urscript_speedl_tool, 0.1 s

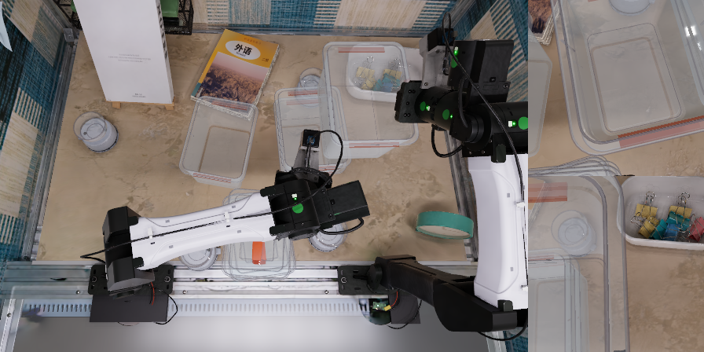R 278 548 331, -10 77 63, 99 9 5, 2. L 92 652 209, 10 75 66, 99 -1 -13, 0. Camera 877, 2 96 30, 100 -3 0

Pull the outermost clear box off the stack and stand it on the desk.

speedl(in_tool([-0.012, 0.144, -0.033, 0.00, -0.05, 0.14]), a=5) # right
rq_move(255) # right
speedl(in_tool([0.098, -0.048, 0.081, 0.10, 0.04, -0.16]), a=5) # left
rq_move(255) # left
